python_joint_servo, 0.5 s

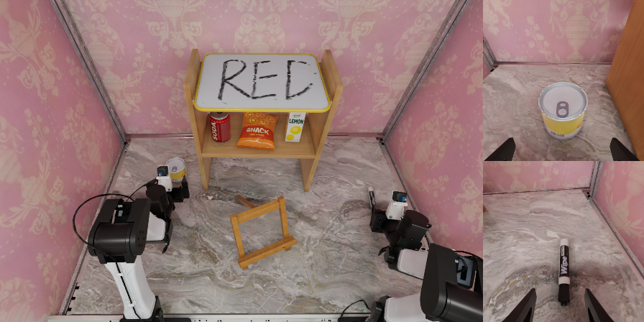R joints -23 82 16 41 -13 -6, 340 -405 73, 90 -13 -42, -14 -99 0, 49. L joints 1 111 34 63 0 0, 464 315 78, 97 2 -23, 2 -100 0, 91. Camera -113 62 882, 63 0 -77, 0 -100 0
right.servo_j([-0.396, 1.427, 0.274, 0.721, -0.229, -0.098])
right.gripper.move(0.049)
left.servo_j([0.022, 1.944, 0.597, 1.105, -0.004, 0.000])
left.gripper.move(0.091)

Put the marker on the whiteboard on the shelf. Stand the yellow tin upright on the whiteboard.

right.servo_j([-0.383, 1.771, 0.378, 0.970, -0.216, -0.093])
right.gripper.move(0.050)
left.servo_j([0.024, 2.260, 0.800, 1.325, -0.001, -0.001])
left.gripper.move(0.092)
